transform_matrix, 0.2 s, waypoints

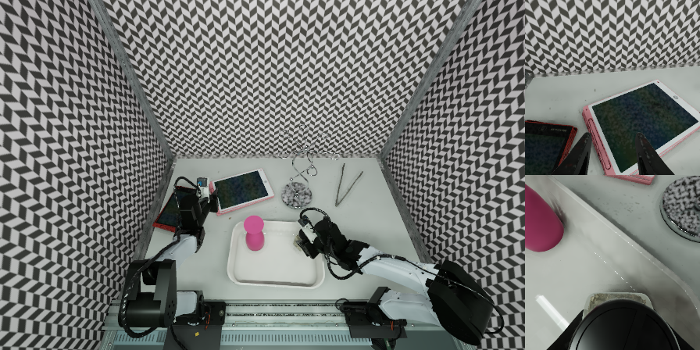R 244 -82 75, 52 46 -72, 66 -75 0, 52. L 404 281 174, 95 -13 -28, -14 -99 0, 39. Camera -108 69 910, 63 1 -78, 0 -100 -1
right matrix: 0.539 0.660 0.523 0.244 0.477 -0.751 0.456 -0.082 0.694 0.004 -0.720 0.075; gripper: 0.052
left matrix: 0.276 -0.137 0.951 0.404 -0.043 -0.991 -0.130 0.281 0.960 -0.005 -0.279 0.174; gripper: 0.039

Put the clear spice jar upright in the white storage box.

right matrix: 0.542 0.670 0.508 0.241 0.494 -0.742 0.453 -0.081 0.680 0.005 -0.733 0.069; gripper: 0.036
left matrix: 0.277 -0.136 0.951 0.404 -0.043 -0.991 -0.129 0.281 0.960 -0.005 -0.280 0.174; gripper: 0.040
